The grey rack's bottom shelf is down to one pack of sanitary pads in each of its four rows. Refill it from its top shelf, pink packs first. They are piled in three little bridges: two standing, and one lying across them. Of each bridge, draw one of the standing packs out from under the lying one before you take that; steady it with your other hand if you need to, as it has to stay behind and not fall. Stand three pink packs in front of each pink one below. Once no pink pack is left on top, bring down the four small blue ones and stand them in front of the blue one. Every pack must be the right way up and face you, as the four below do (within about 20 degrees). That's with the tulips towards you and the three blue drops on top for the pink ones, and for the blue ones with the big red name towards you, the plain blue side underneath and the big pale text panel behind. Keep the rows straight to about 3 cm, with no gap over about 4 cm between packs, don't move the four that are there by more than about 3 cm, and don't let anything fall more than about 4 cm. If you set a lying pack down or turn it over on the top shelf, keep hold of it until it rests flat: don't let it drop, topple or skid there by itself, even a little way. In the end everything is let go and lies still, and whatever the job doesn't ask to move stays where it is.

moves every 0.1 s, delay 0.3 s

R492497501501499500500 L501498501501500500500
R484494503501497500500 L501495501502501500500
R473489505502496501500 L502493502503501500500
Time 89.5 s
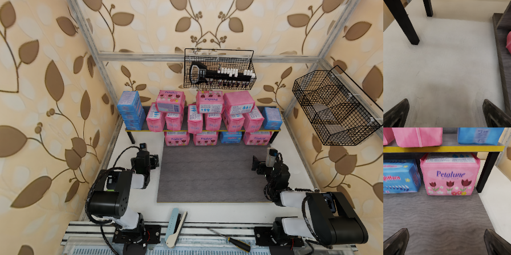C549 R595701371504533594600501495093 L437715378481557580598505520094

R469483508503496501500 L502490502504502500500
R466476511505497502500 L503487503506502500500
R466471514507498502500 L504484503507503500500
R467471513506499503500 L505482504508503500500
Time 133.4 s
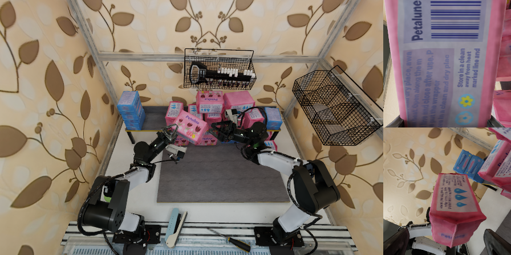C549 R521646375404487523498590543092 L486648380570474566497592539066

R498511506496499500500
R499510504497499499500
R500505502
R494498501
R488497502
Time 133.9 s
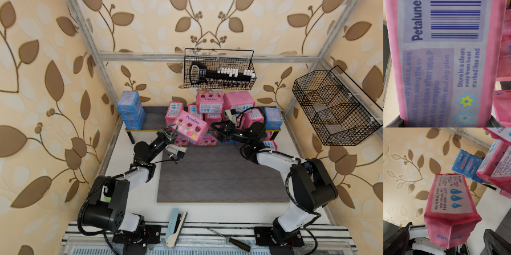C549 R520649377404488523498592540092 L486648380570474566497592539066

R481497504
R477501505
R476503507
R478504508498502499500
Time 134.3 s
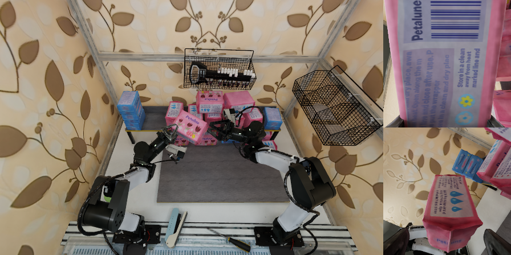C549 R518646377403487521497591542092 L486648380570474566497592539066

R482504508499503499500
R486504508499503499500
R488504507499503499500
R489504507499503498500
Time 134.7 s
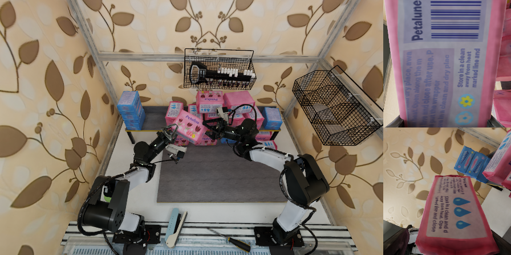C549 R511645378403487520496591541092 L486648380570473566497592540066

R490504506499503498500
R493505505499502498500
R493505505
R492505505
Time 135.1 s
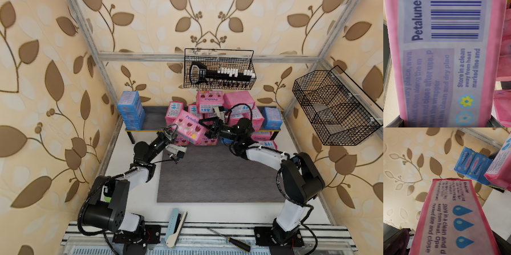C549 R507645379403486521496591540092 L486648380570473566497592540066

R491505505
R493505503
R496506503
R498506503500502498460
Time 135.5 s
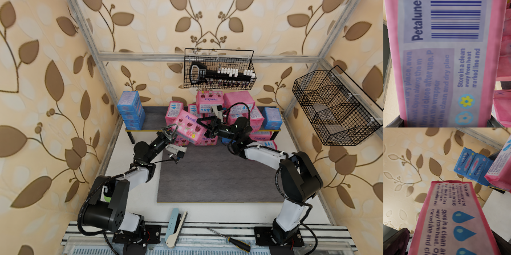C549 R505645380403486521496592540092 L486648380570473566497592540066

R498505503500502498460
R499504501501501499460 L500503500
R499502500501501499460 L500504500
R499502500501501499460 L500504500
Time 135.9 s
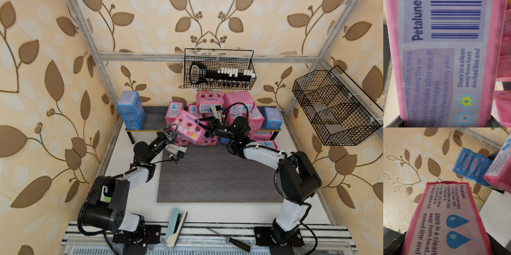C549 R504645380403487522497592539073 L486647379570472566498591540066

R499502500501501499460 L500503500
R499502500 L500503500
L500503500
R499502500 L500503500
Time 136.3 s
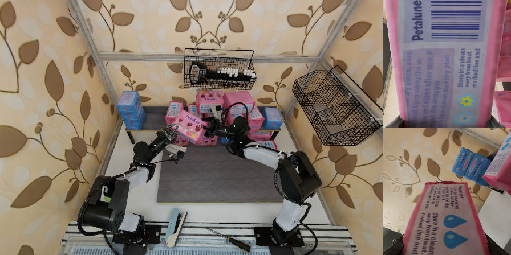C549 R504646381403488522497592539070 L486647379570472566498592540066

L500503500
L500503500
L500503500
L500503500
L500503500
L500503500
L500502500
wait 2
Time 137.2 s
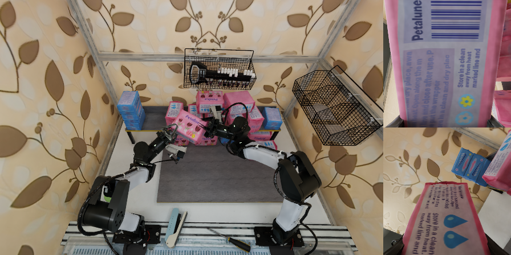C549 R504646381403488523498592539070 L486647380570473566498592540066

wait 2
L501501500499500501528
R500500499 L501501500500500501528
L501501500500501500524
R503494500498499503490
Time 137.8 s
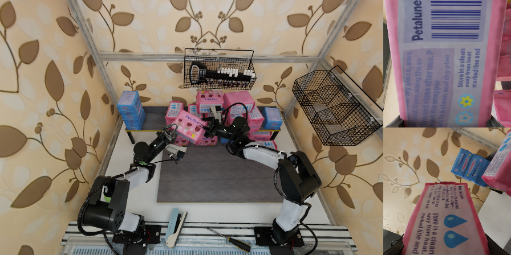C549 R504646381404488524498592539070 L486648380569473567498592540067

R505492501497499504490 L497499496
R505491501497499504490 L493500494
R510493494500497502490 L489502490
R517494488503495500490 L487500487
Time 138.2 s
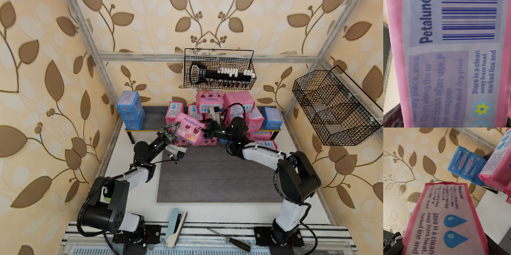C549 R502648380403491523502591542069 L486648380570475567496592539092

R526500482507493496490 L482498485
R533499475513492494490 L480497483502500498500
R535502474519492491490 L479496483501499496500
R533510476522491489490 L479496483500499495500
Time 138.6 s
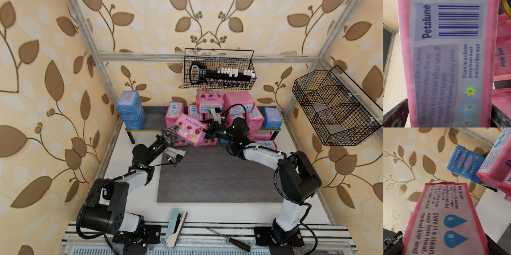C549 R505650380403492522502591541069 L485652377571477566496593537092

R525519482523491488490 L483496487496499492500
R519526486523492487490 L485497492492498490500
R513530489524493488490 L487496496490498488500
R509530490524493489490 L486498500488497487500
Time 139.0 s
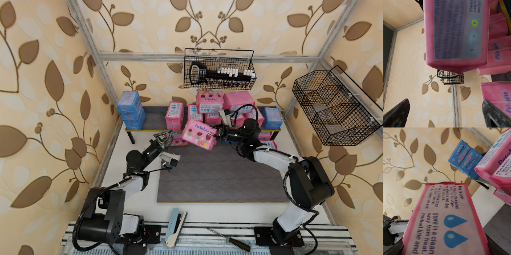C549 R517652375401497516507580560069 L478652371569475568497593537092

R506530492525493490490 L484502504485495487500
R505531493525493490490 L484504506484494486500
R504535495524493491490 L484503506484494486500
R503539496523493490490 L483504507484494486500
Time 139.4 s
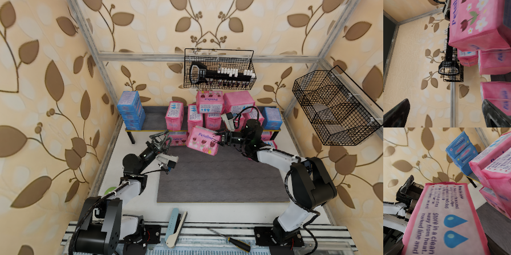C549 R520659374401504513512564576069 L477650369568474569504595532092

R503542497521493490490 L483505508483493486500
R503542497521493490490 L483505508483493486500
R504540497521492491490 L483505507483493486500
R504540497521492491490 L484505507484493486500
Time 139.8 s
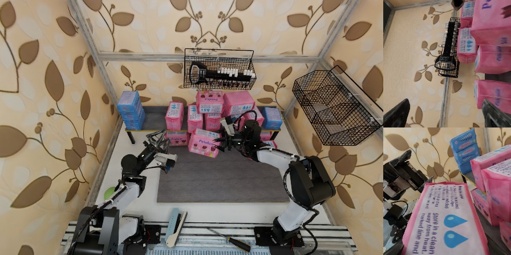C549 R521667374401510511514534593069 L474649368563476574514597520092

R504540498521492491490 L484504507484493486500
R504538498521491490490 L484503508485493486500
R504538501520492491490 L484502507485494486500
R504536504518492491490 L485500507487494487500
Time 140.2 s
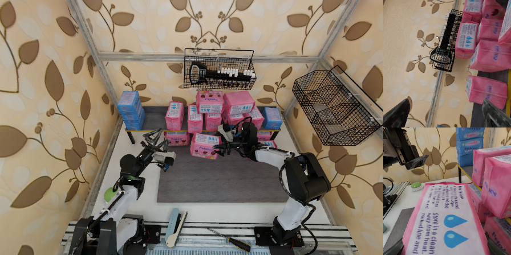C549 R522677375402517510512508599069 L471649368557479579523597508092

R503528505514494493490 L486497507490495489500
R503522506509495496490 L487494507492495490500
R502517506504496498490 L488492506493495491500
R501515507501497499490 L489491505494495491500
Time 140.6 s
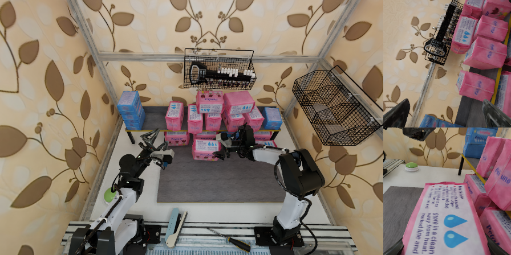C549 R523688376403524509505485599069 L469652368553485584532595496092

R501513506499497499490 L489490505495495492500
R501509503498497500490 L490490505497496493500
R501508503496498500490 L490490505496496493500
R501508503495498500490 L489489505496495492500
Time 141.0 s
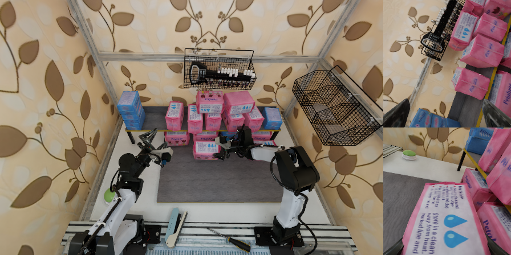C549 R524693378404526509503478597069 L468652369551488585537592491092

R500509504494498500490 L489487504496495492500
R500509504494498501490 L489487504496495492500
R501507502494498501490 L490489505498496494500
R501505499494498501490 L491490505499496495500
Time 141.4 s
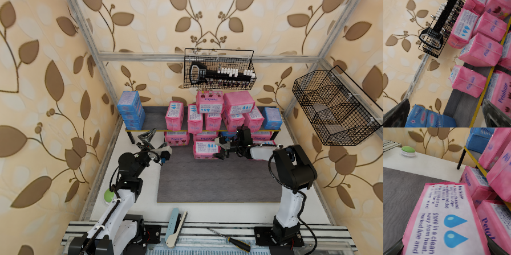C549 R524695379404526509502475597069 L467652369549491587541590486092

R500502499494498501490 L492491505500497496500
R500501499494498501490 L493490504501497496500
R500501499494498501490 L493489504501497497500
R500502498494498501490 L495490504502497498500
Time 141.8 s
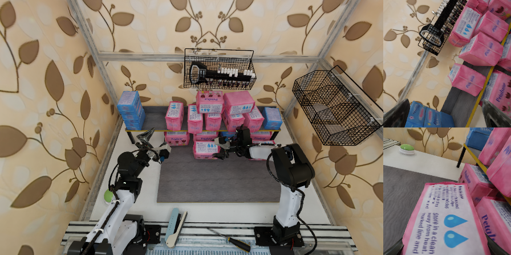C549 R524696380404527509502476597070 L466652369547493588544588483092

R500502497494498501490 L497493503
R500503495495498501490 L498498502
R500501495496498501490
R499499496497498501490 L500497500
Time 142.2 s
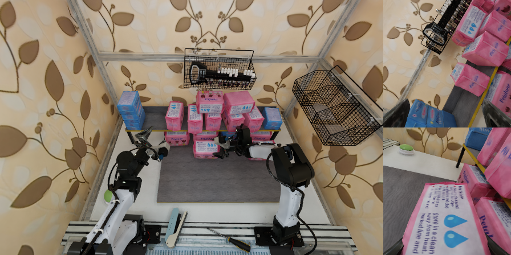C549 R524696381404527509502476597070 L465650370545491589546587485092

R500498498 L500497499
L500497499
L500497499
L501498499
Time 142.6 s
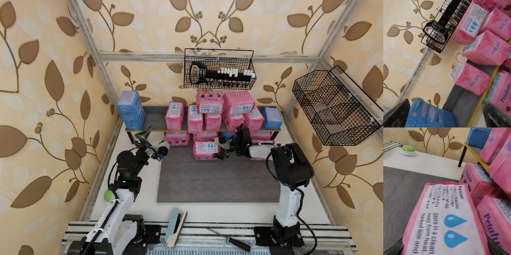C549 R524697380404527507501479598070 L464650370544491589547587485092

L500498499
hold
hold
hold
